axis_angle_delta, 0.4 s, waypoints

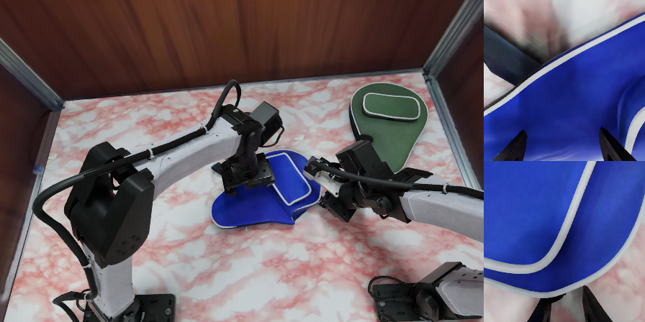R 230 -149 23, 26 35 -90, 77 -64 -3, 28. L 260 33 49, -11 -6 -99, 21 -98 4, 69. Camera 0 2 729, 44 6 -89, -3 -100 -9

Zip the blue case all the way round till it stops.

right position: 3.3 0.2 0.9; rotation: -0.02 -0.01 1.00 18.2; gripper: 2.8
left position: -1.0 0.6 -1.4; rotation: 0.64 0.75 -0.17 2.9; gripper: 7.0
